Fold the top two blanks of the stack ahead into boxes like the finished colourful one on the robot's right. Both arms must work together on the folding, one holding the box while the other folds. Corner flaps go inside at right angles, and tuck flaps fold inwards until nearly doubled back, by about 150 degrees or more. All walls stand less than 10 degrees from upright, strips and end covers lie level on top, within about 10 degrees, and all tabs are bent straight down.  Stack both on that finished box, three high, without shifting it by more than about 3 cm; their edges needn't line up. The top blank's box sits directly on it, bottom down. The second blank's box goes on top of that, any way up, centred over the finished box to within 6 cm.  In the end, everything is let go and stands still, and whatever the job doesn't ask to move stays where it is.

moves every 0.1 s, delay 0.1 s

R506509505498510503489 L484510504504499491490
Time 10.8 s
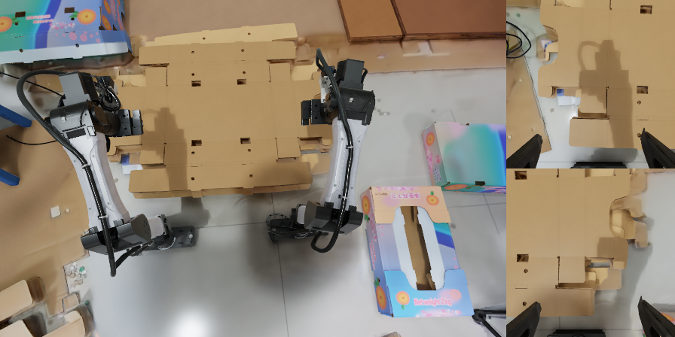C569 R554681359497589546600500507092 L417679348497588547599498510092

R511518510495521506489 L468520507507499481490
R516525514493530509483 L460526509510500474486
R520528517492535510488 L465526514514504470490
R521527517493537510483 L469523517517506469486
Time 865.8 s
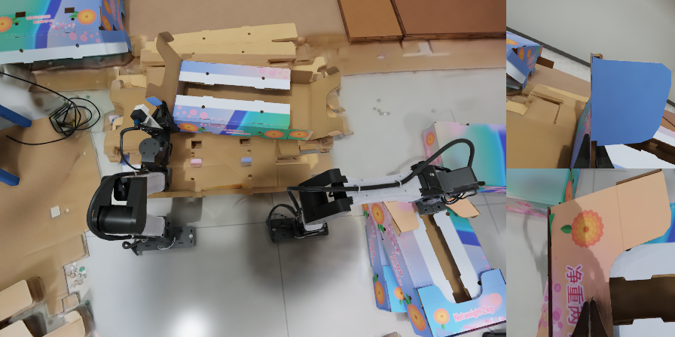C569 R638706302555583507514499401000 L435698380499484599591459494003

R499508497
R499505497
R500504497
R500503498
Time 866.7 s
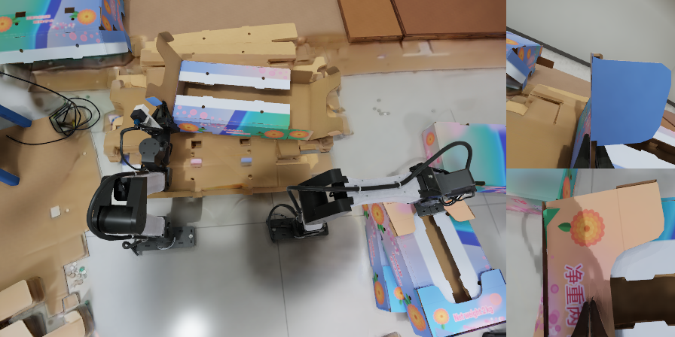C569 R637708302555583507513500401000 L435698380499484599591459494003

hold
hold
hold
hold
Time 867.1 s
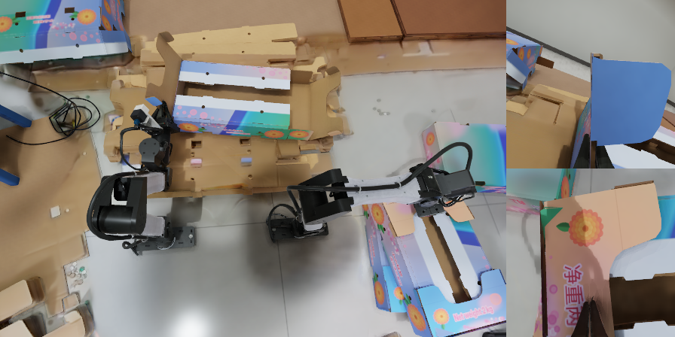C569 R638709301555583507512500401000 L435698380499484599591459494003

R500501501
R500502502
R500503503
R499504503
R499503503
R499502502
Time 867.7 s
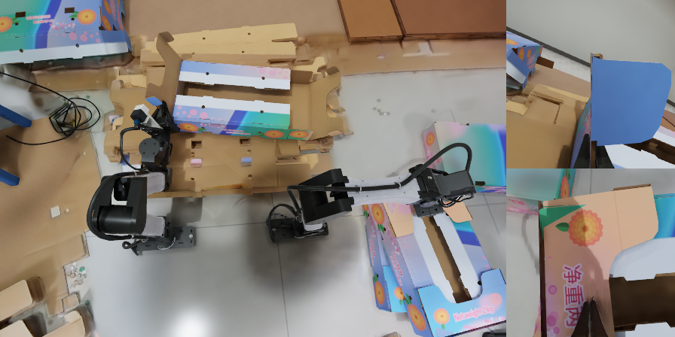C569 R638710301555583507512501401000 L435698380499484599591459494003

hold
hold
R500487500501501500514
R501474498502502500506
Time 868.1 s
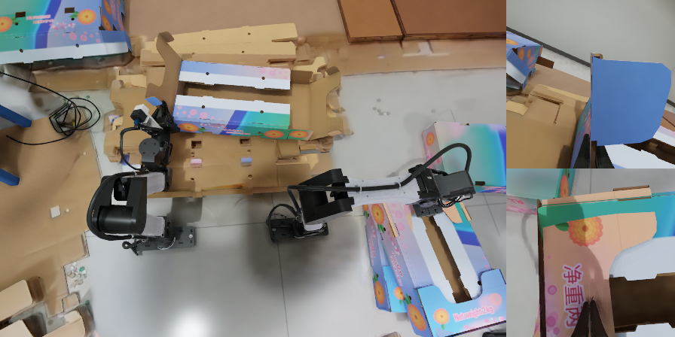C569 R637710301555584507512501401002 L435698380499484599591459494003

R505472493507508500505
R513474489511513498500
R511486485514518500508
R511492485515519502506
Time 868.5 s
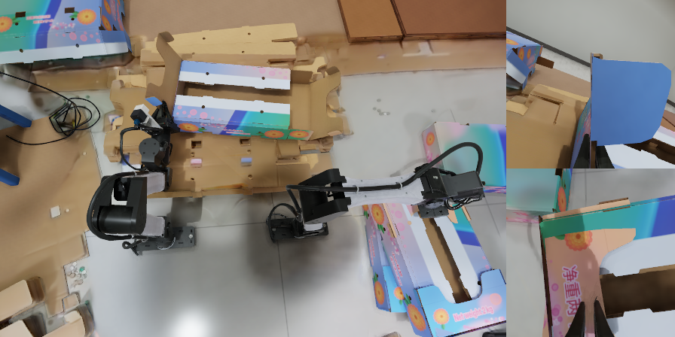C569 R638703299556583507503507400008 L435698380499484599591459494003

R511493486516519503509
R511492486517519502507
R511491486517520502510
R511491486517520502507
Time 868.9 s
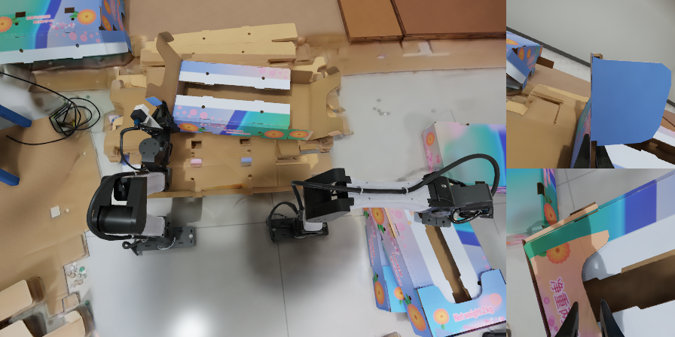C569 R640702293555583508482522404020 L435698380499484599591459494003

R512491486517520502509
R512492485517519502506
R512492485517519502509
R511492485517519502507
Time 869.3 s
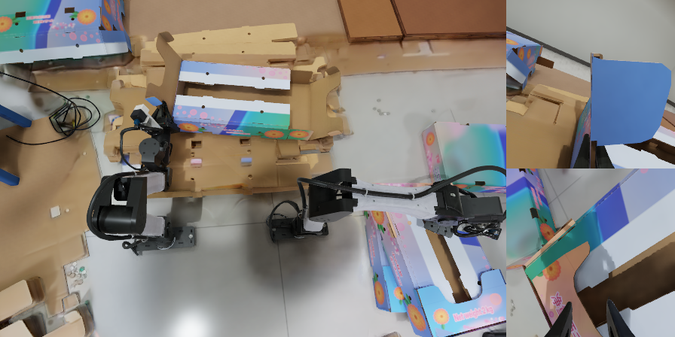C569 R643700287556582509461536415032 L435698380499484599591459494003

R510495484517520503509
R510498482517520503506
R509501481517520503508
R509502480516520502506
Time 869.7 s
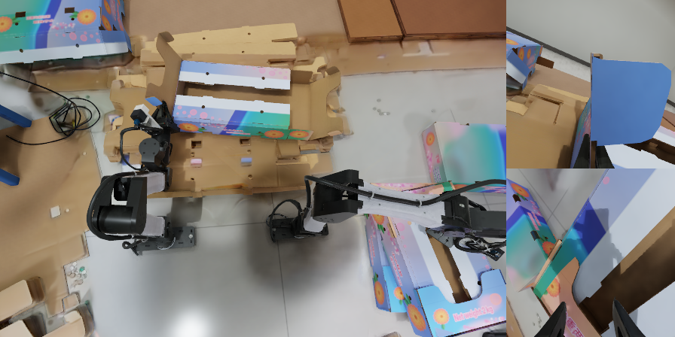C569 R645700281556582510444547432043 L435698380499484599591459494003

R509501480516519502508
R510500480516519501506
R512499479516519501509
R512499479516520500506
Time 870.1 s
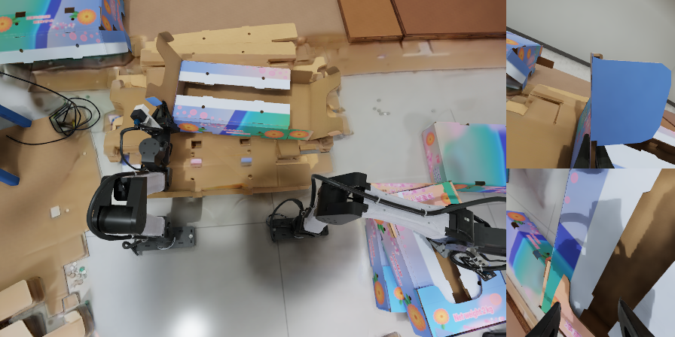C569 R645702274555583511429554454054 L435698380499484599591459494003

R513499479516520500508
R512499480516519501506
R511498486512513500500
R512501493507508499500
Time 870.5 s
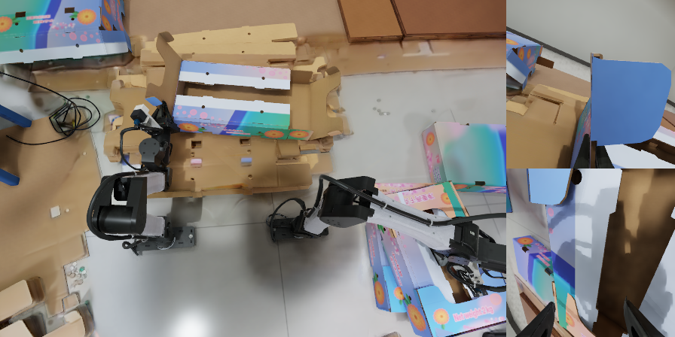C569 R647703267556582512421557478064 L435698380499484599591459494003

R513503498503503499500
R512506500
R509508500
R509508500
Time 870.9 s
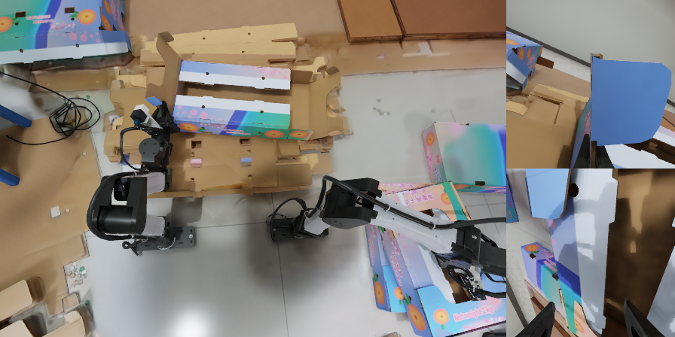C569 R649703266558581512421559485064 L435698380499484599591459494003

R509509500
R509512501
R509514502
R507514503
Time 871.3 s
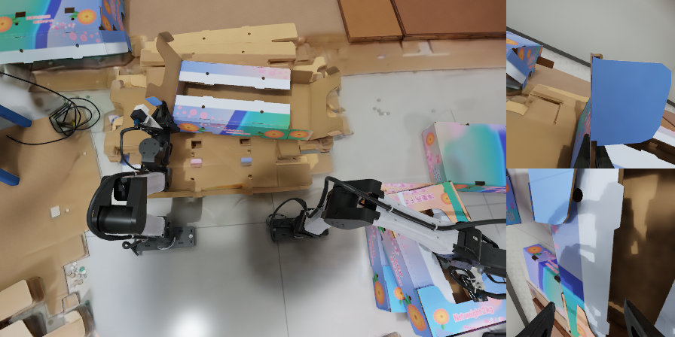C569 R651704265559580511422560485064 L435698380499484599591459494003

R504513503501499503500
R503511503501499503500
R503510503
R503509502
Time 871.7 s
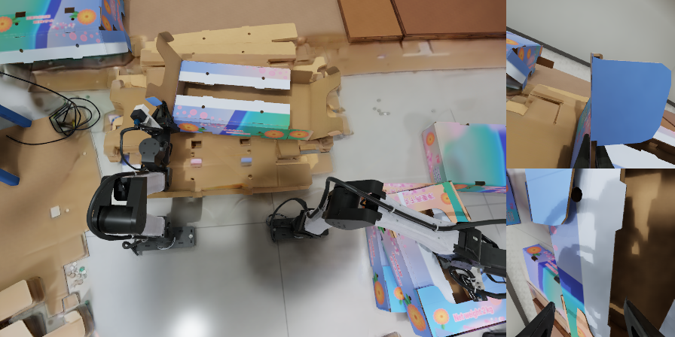C569 R652705266559580512421560486064 L435698380499484599591459494003

R503509502
R503507502
R502503501
hold
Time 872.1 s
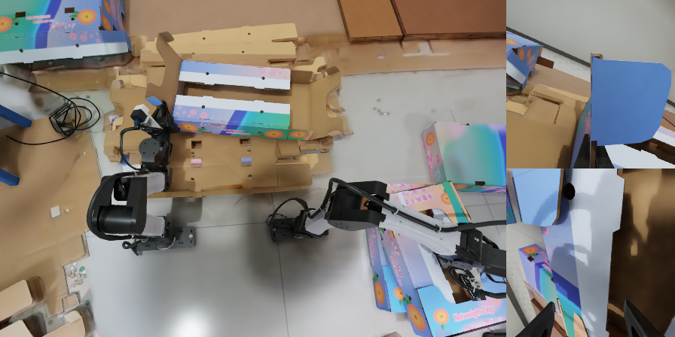C569 R652707266557581513420559486064 L435698380499484599591459494003

hold
hold
R504501500
R507504501
R509506501
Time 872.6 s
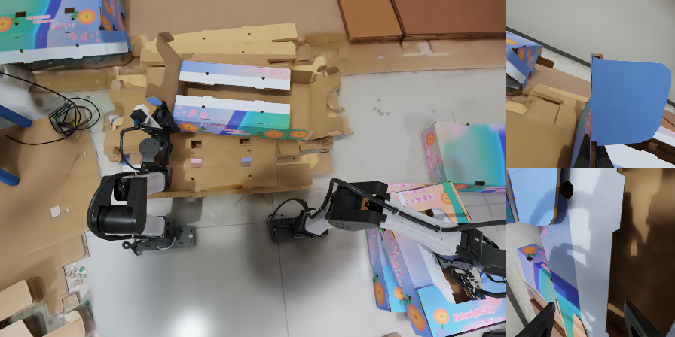C569 R653708266557581513420558486064 L435698380499484599591459494003

R510507501
R509507501
R509508501
R506505500
